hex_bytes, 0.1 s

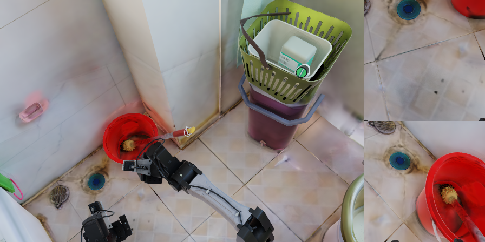R -251 1038 398, -73 60 33, 12 -36 93, 47. L -353 1072 205, -24 80 55, 92 1 39, 92. Camera 1306, -9 87 48, 99 10 0

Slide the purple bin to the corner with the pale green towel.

done
